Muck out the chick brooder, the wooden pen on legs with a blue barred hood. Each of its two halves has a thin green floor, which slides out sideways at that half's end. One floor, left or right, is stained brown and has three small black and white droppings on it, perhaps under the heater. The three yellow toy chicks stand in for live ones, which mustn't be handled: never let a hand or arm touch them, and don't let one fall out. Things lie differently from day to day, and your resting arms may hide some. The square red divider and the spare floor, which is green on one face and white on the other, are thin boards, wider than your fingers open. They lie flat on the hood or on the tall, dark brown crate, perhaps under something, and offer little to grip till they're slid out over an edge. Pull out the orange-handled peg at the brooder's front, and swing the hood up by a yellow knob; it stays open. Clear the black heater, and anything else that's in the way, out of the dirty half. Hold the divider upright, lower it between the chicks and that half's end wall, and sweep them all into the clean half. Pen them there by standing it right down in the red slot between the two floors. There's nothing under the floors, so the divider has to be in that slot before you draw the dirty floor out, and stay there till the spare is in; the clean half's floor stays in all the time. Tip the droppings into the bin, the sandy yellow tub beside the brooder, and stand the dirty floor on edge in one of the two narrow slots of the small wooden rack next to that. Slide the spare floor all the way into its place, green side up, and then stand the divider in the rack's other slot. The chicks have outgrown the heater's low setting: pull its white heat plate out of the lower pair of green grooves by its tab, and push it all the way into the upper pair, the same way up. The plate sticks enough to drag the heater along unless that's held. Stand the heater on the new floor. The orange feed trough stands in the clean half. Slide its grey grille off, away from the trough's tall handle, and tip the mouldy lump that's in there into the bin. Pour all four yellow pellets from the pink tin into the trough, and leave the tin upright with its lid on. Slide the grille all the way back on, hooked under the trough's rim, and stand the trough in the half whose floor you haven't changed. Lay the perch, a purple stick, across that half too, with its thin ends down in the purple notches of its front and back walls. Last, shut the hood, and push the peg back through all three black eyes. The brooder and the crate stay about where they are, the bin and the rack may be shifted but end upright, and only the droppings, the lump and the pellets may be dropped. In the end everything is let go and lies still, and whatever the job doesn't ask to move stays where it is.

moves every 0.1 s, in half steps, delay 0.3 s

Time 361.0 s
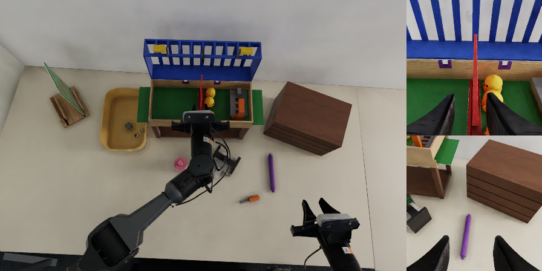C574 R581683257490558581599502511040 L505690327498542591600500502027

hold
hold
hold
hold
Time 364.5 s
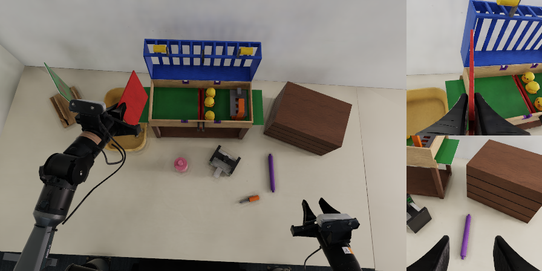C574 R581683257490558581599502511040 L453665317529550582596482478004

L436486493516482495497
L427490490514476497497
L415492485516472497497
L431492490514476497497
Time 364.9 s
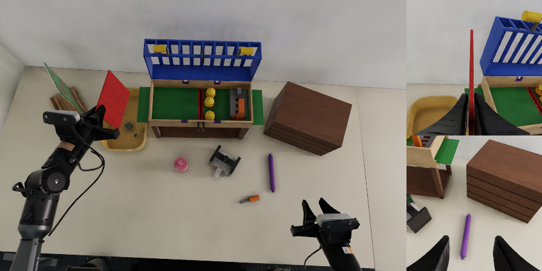C574 R581683257490558581599502511040 L441665315525540588596480482004

L429494492512476497497
L421496490510472499497
L409500489510468501497
L429496492508474500497
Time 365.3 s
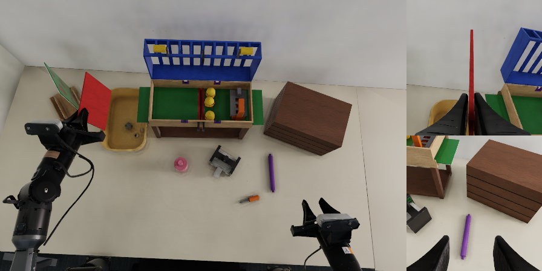C574 R581683257490558581599502511040 L430665313514535593598480493004

L430500494508474502497
L421502492508472502497
L407506491506468502497
L428502494506476502496
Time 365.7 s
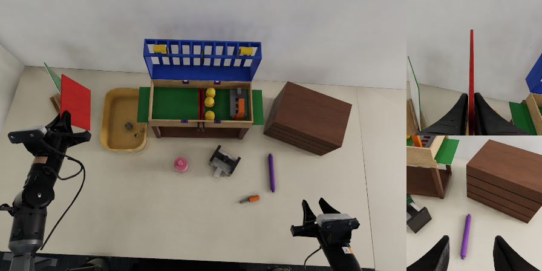C574 R581683257490558581599502511040 L418666311500532595598480506004

L430506500504476502497
L424514504504474504497
L412524509502468504497
L428522508502474502497
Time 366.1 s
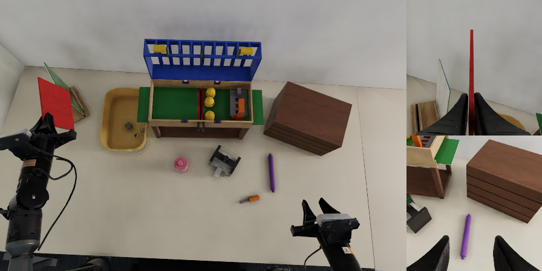C574 R581683257490558581599502511040 L406667310487529595596482519004

L433528514500476502497
L433536522498476502497
L423544528496474502497
L439530521498480502497
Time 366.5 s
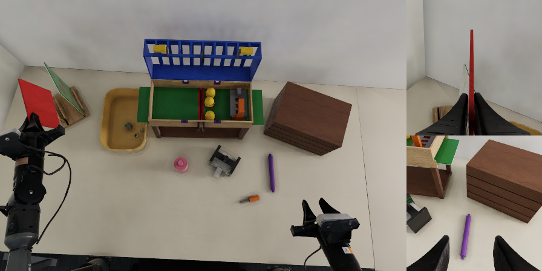C574 R581683257490558581599502511040 L395670311474528592594484531004

L450530531498484504497
L454534541498484504497
L453546551496484504497
L462534538496488504497
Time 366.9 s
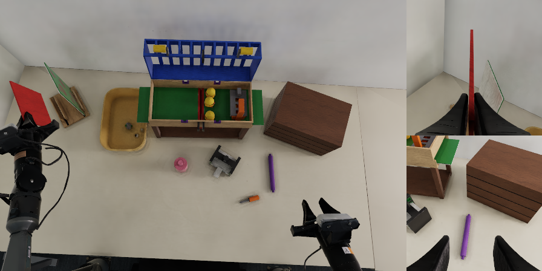C574 R581683257490558581599502511040 L385678315463531588590486542004

L472536540496490504497
L477540547496490504497
L477552557494490506497
L484540543496494504497
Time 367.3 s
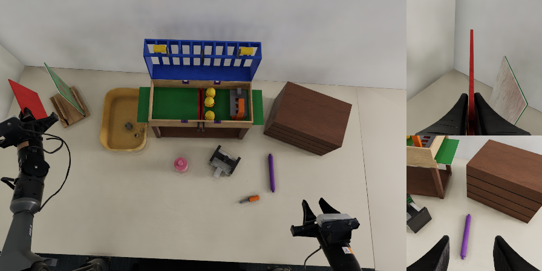C574 R581683257490558581599502511040 L380686321458534584587490548004

L490544541496496502497
L492542538496496502497
L496542540496496502497
L498538536496498502496
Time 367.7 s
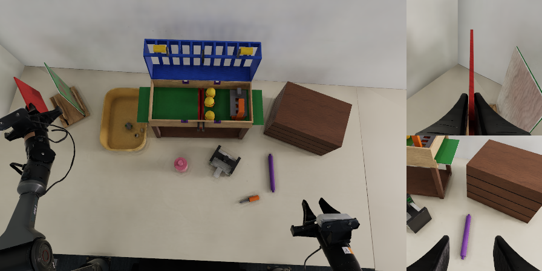C574 R581683257490558581599502511040 L377696328455538581586494551004

L497522524
L495516518500496502496
L495514516500496502496
L497514516
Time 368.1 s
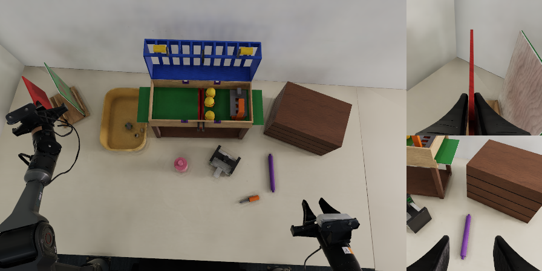C574 R581683257490558581599502511040 L376703333454541579586497551004

L499514514500496502497
L499510512
L497508512500496502497
L497508512
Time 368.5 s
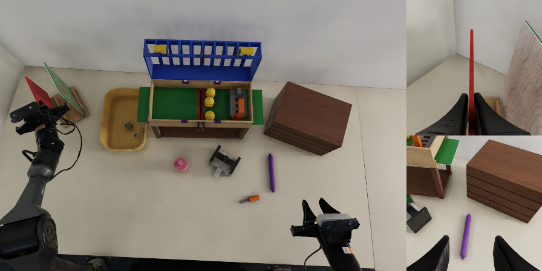C574 R581683257490558581599502511040 L376708335454542578586498552004

L497508510
L498504508
L498498506
L498492506
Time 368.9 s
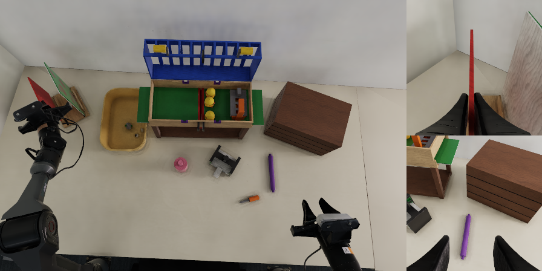C574 R581683257490558581599502511040 L376710336453543577585499552004

L500492506
L500492506
L500494506
L500496504
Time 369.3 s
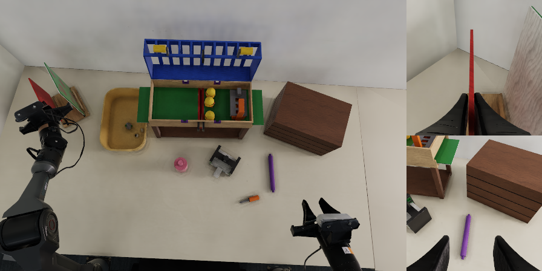C574 R581683257490558581599502511040 L376711336453543577585500553004

hold
hold
hold
hold
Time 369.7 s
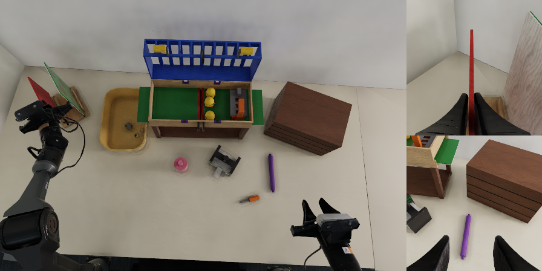C574 R581683257490558581599502511040 L376710337452542577585499553004

L500504502
L498506506498500500496
L498506504
L500504502
L500518500
L500530500
L500528500
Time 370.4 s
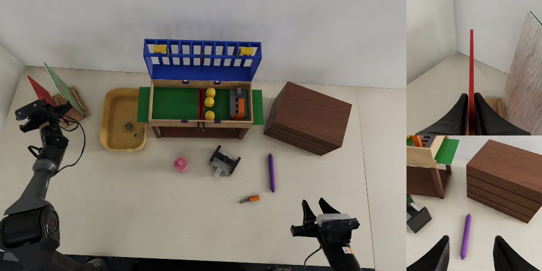C574 R581683257490558581599502511040 L376711338452542577585500553004

L502530498
L502532496
L502534494
L502528494
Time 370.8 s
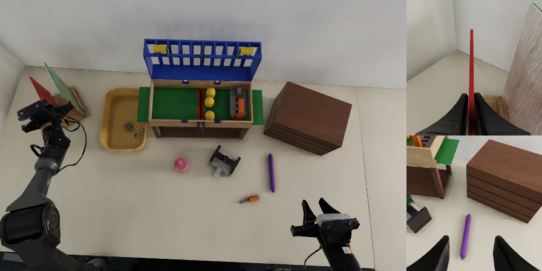C574 R581683257490558581599502511040 L375714338452541577585499553004

L502524494
L502526494
L502528492
L502530492
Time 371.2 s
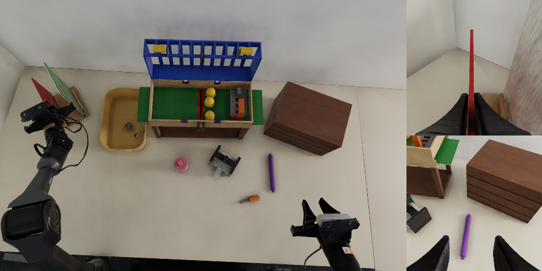C574 R581683257490558581599502511040 L375716338451541577585500553004

L502528492
L502522494
L502516494
L502512492
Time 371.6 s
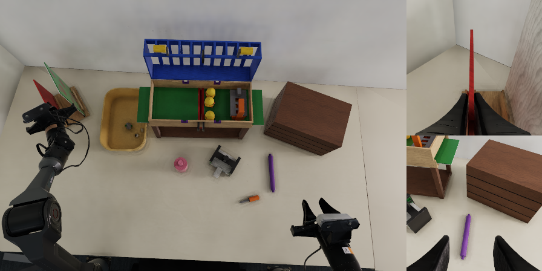C574 R581683257490558581599502511040 L375719338451541577585500553004

L502510492
L502510494
L500508494
L500504496
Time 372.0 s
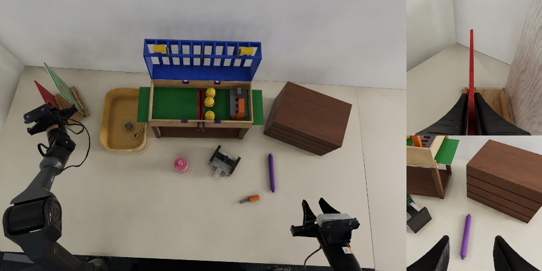C574 R581683257490558581599502511040 L375720338452542577585500553004

hold
hold
hold
hold
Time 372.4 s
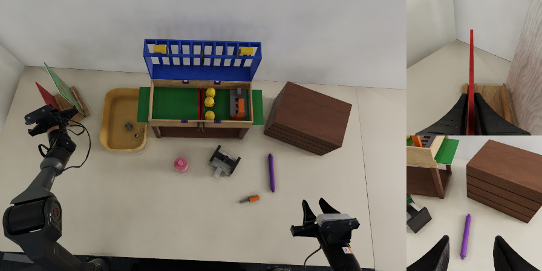C574 R581683257490558581599502511040 L376722337452543577585500553004

L498498500500500500523
L498498500500500500523
L500498500500500500515
hold
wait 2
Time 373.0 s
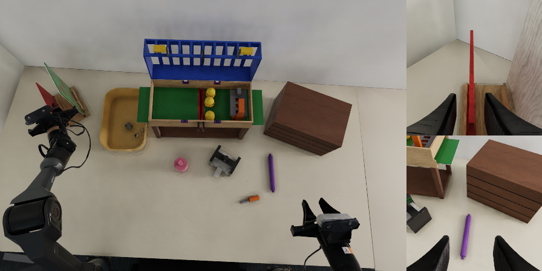C574 R581683257490558581599502511040 L376722337452543576585500553025

hold
R507504512488498495500 L500470500
R513508521475494489500 L500440498
R517506527473494485500 L502428498
R526516543473500477500 L502448502
R525522557472502469500 L502478502
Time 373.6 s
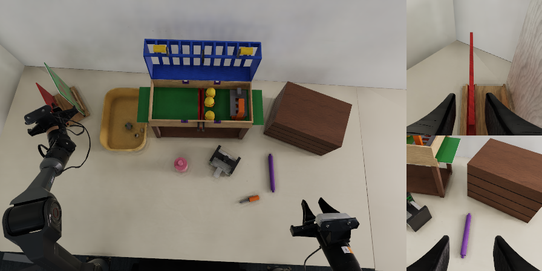C574 R581683258489560579599501513040 L376720337452542577585501553025

R526522565482506465500 L517502475498504498514
R528520565492508464500 L531510450498508498514
R525516563500508466500 L540514430498512498507
R519508547503504476500 L531508450500510498500
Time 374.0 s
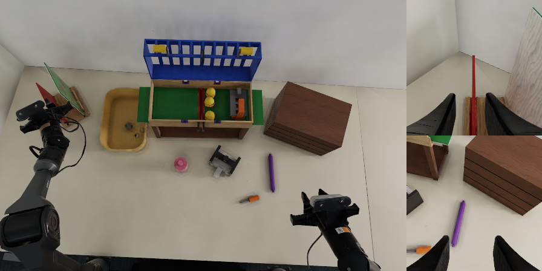C574 R583686264495573568598491517040 L375712337451541577584501554028

R515510551509502477500 L544506460500512498500
R511514559513498475500 L558506461502514498500
R508520568515498473500 L572510454502516498500
R507520554511498477500 L558510467502514500500
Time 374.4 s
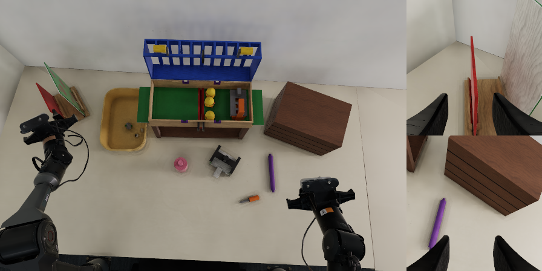C574 R586690273510575566596475514040 L381713326456543579587501549038

R497524552513492483500 L560508471502514500500
R489528557515484485500 L566508470502516500500
R484534565519480485500 L578510466502518498500
R485526553515484489500 L561508475500514498500
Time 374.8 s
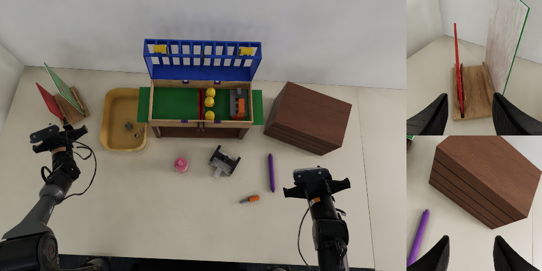C574 R587692281518569571592463513040 L391714320462543582591501541038

R472526544514480493500 L563508475500514498500
R464530540514476497500 L568508470500514500500
R454538541514470497500 L580510466502516500500
R462530532510476499500 L561508475500512500500
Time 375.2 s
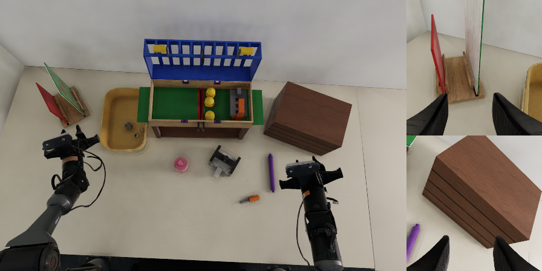C574 R586697289516561577588456517040 L402715315470543585594500533038

R455530522510476501500 L559508473500512498500
R449532517510474501500 L562510471500512498500
R439538517510468501500 L574514464500514498500
R451530515508476502500 L556512471500510496500
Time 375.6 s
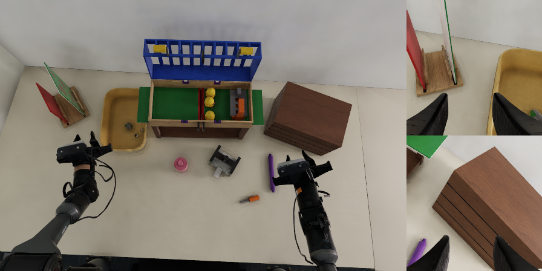C574 R581702294507557582586455524040 L413716311477543588597502525038

R448528509506476508500 L555510471500510496500
R442530503504472508500 L562510469502512496500
R434534502505468512500 L574512464500514498500
R446528501503474510500 L555510471500510498500
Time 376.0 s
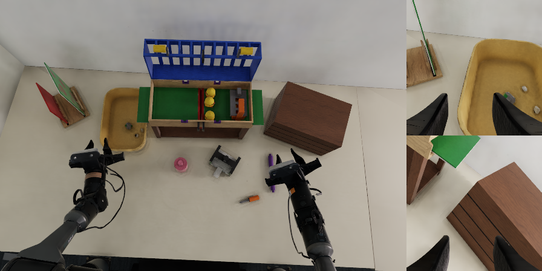C574 R574706296496553585583455533040 L424718306485543589599502516038

R448526499501476512500 L555510471500510498500
R448528497497476514500 L560512469500512498500
R442532493495474518500 L572514464500514498500
R454526493497478514500 L553512471500510500500
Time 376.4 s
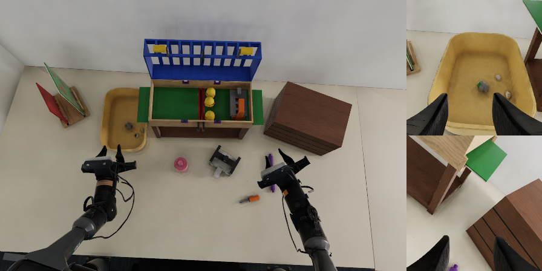C574 R566710296481550584580458543040 L435719302493542590600501507038

R456526492495480514500 L553512471498510500500
R456526492493478516500 L560516467498512500500
R451528491489476519500 L572518462498514500500
R462520492493480514500 L553518471498510500500
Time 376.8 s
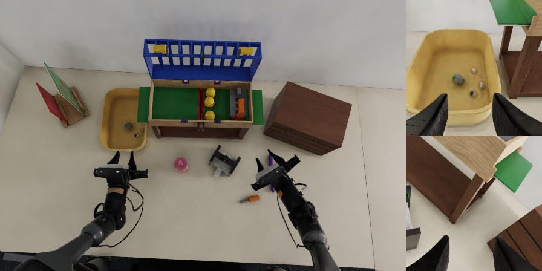C574 R558714296468550581577464553040 L446719297501541591600500499038

R462514494493480514500 L551520471496510502500
R462512496491478517500 L558522467496512502500
R456516496489476519500 L570524462496514502500
R464512496491480515500 L551520471498510502500
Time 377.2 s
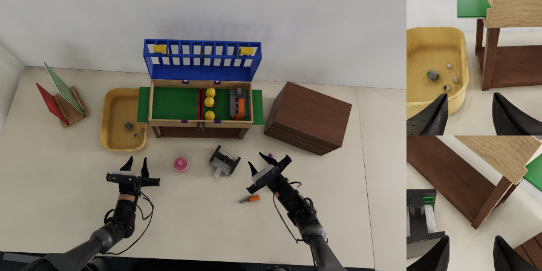C574 R552718294456551574573473562040 L457720292509540591600499490038

R466512494489480515500 L553516473498510502500
R466512494487480515500 L563514473498512502500
R462516492485476517500 L574516468498514500500
R468512494489480513500 L557514477500510500500
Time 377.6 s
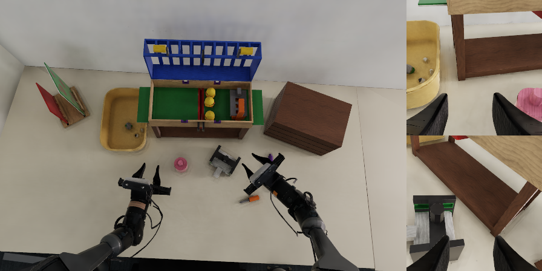C574 R547721293445551566568482571040 L467722287517542589598500482038

R470512492489480511500 L557512477500510500500
R470512492487478511500 L565512474500512500500
R465516490483474513500 L576514470500514500500
R471512492487480511500 L557514477500510502500
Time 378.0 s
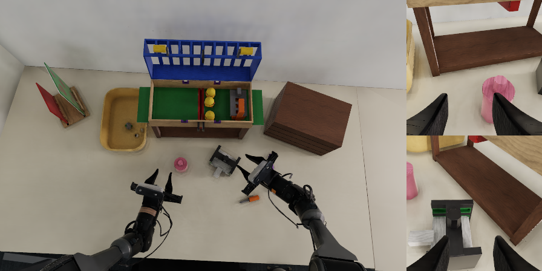C574 R542723292434551556561492579040 L478724281525542588596500473038

R482508493492488506500 L559514477500510502500
R490504497496494504500 L565514474500512502500
R492502498 L576516470500516502500
R492502498 L559514479500512502500
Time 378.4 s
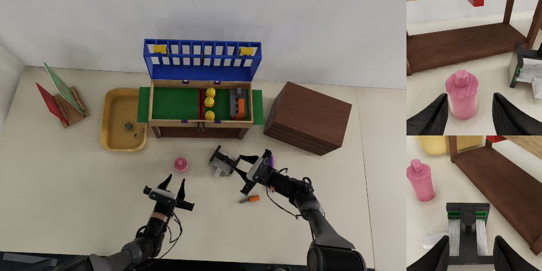C574 R538725291427551545554501584040 L489726277532541585594500465038

R492502496 L559520483498512502500
R494500496 L567528484498512502500
R496500498 L575532482498514502500
L561530483498512502500
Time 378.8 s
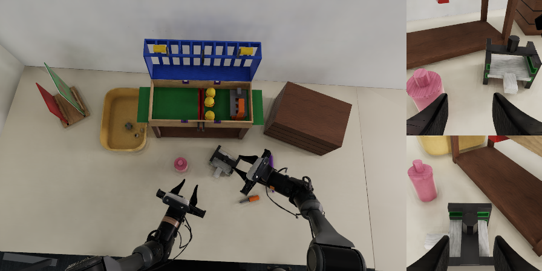C574 R538725291427551545553502585040 L499727273538541583591500458038

L546534496498510502500
L536538508498508502500
L531538512498506502500
L525534515498504500500
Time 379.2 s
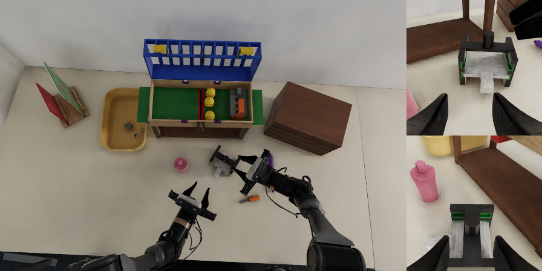C574 R537725291426551544552502585040 L509730271543541581588500453038

L519530515
L515524513498502500500
L513520511
L513518511
